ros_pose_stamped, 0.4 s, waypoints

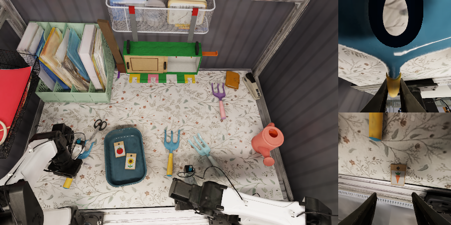R 66 -114 75, 5 15 -99, 5 -99 -15, 68. L 174 342 59, -26 6 -96, -26 -97 1, 23. Camera 12 -1 908, 46 -7 -89, -4 -100 5
right_pose: {position: {x: 0.0658, y: -0.1144, z: 0.0749}, orientation: {x: -0.996, y: -0.025, z: -0.029, w: 0.077}}
right_gripper: {position: 0.0679}
left_pose: {position: {x: 0.1742, y: 0.3420, z: 0.0590}, orientation: {x: -0.982, y: 0.131, z: 0.134, w: 0.015}}
left_gripper: {position: 0.0231}

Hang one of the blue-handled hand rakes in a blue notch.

left_pose: {position: {x: 0.2472, y: 0.2956, z: 0.1009}, orientation: {x: -0.994, y: 0.102, z: -0.028, w: -0.001}}
left_gripper: {position: 0.0000}
